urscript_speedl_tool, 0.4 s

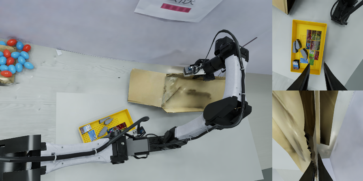R 594 712 369, -1 100 -2, -20 1 98, 4. L 234 786 54, 27 95 17, 53 0 -85, 32. Camera 917, 36 88 32, 93 -38 0

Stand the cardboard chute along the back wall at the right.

speedl(in_tool([-0.025, 0.019, 0.030, 0.10, 0.02, 0.00]), a=5) # right
rq_move(255) # right
speedl(in_tool([0.009, 0.023, 0.048, -0.03, -0.02, 0.09]), a=5) # left
rq_move(180) # left
